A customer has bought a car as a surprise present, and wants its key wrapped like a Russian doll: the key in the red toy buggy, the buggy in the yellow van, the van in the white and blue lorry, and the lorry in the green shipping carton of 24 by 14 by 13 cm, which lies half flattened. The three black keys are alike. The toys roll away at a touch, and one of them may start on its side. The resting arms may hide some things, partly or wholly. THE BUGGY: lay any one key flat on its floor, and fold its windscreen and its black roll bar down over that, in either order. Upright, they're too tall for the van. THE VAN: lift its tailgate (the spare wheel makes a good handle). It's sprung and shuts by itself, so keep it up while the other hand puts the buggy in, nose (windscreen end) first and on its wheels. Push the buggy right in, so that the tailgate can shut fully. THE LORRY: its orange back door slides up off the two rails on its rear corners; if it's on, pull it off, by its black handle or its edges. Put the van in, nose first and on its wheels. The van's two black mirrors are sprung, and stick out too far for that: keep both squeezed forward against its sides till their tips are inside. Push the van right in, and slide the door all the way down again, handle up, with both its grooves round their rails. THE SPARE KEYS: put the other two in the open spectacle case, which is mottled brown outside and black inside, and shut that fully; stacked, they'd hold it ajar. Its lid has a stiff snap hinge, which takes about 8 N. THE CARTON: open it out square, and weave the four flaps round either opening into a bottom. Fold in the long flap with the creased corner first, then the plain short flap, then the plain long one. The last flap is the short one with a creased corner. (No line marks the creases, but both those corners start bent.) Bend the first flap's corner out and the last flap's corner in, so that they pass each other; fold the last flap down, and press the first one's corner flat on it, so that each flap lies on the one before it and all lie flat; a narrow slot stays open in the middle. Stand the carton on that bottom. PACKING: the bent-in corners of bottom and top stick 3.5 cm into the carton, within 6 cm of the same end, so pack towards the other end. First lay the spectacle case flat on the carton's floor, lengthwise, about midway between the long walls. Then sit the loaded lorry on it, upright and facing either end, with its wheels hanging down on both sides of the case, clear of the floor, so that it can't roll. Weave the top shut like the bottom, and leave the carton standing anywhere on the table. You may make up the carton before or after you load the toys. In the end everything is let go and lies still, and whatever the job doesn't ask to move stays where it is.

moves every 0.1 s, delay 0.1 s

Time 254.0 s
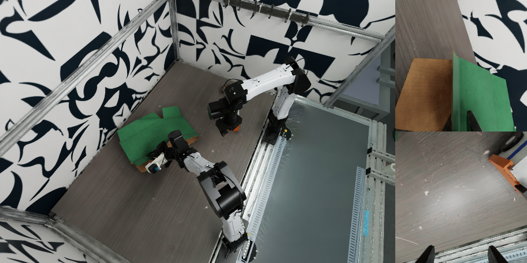C561 R541708364504600494580501559054 L449712335410543507467421552014

R497506502 L501494501500498502500
R497506502 L501494501500498502500
R497506502 L501494501500498502500
R497506501 L501494501
R498505500 L501496500
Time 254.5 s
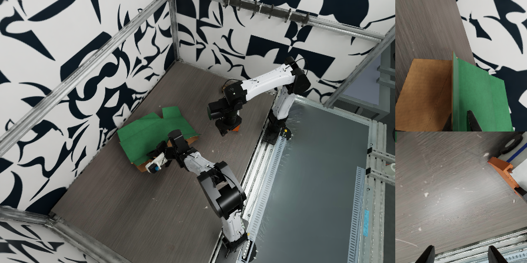C561 R540708365504600495580500560054 L449711335409542507467421552014

R499503500 L501499499
hold
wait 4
R497503493503493500500
R494505487506486500500
